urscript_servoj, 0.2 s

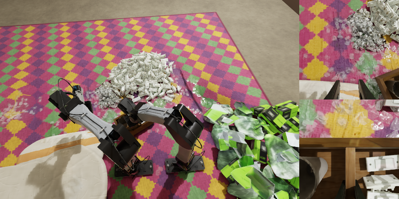R joints 48 97 60 -33 8 19, 260 123 51, 34 16 -93, 47 -89 2, 12. L joints 49 83 73 -51 24 35, 278 355 199, 60 8 -80, 14 -99 0, 30. Camera -151 40 884, 55 -2 -84, -7 -100 -3
servoj([0.8440, 1.6878, 1.0396, -0.5736, 0.1479, 0.3327]) # right
rq_move(222) # right
servoj([0.8585, 1.4418, 1.2809, -0.8974, 0.4110, 0.6115]) # left
rq_move(172) # left

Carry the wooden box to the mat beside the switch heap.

servoj([0.8337, 1.6268, 1.0936, -0.6209, 0.1595, 0.3161]) # right
rq_move(255) # right
rq_move(170) # left
